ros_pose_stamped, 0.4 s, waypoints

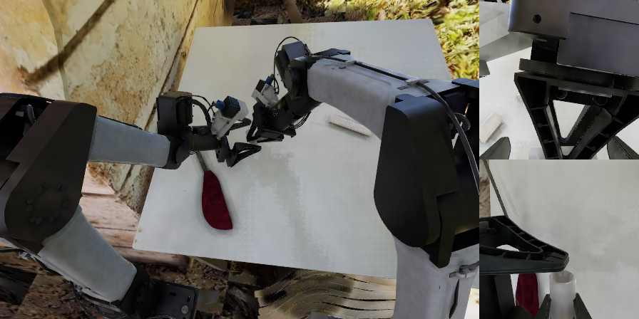R 378 65 70, -11 61 -78, 33 -72 -61, 17. L 379 69 79, 40 -86 -33, -91 -42 1, 80. Camera 59 -5 550, 46 17 -87, 18 -98 -9
right_pose: {position: {x: 0.3777, y: 0.0648, z: 0.0698}, orientation: {x: -0.927, y: -0.176, z: -0.003, w: 0.331}}
right_gripper: {position: 0.0172}
left_pose: {position: {x: 0.3787, y: 0.0695, z: 0.0791}, orientation: {x: 0.690, y: -0.436, z: 0.485, w: 0.313}}
left_gripper: {position: 0.0796}

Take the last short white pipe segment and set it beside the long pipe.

right_pose: {position: {x: 0.3805, y: 0.0546, z: 0.0833}, orientation: {x: -0.929, y: -0.170, z: -0.009, w: 0.328}}
right_gripper: {position: 0.0000}
left_pose: {position: {x: 0.3700, y: 0.0888, z: 0.0870}, orientation: {x: 0.691, y: -0.439, z: 0.484, w: 0.309}}
left_gripper: {position: 0.0801}
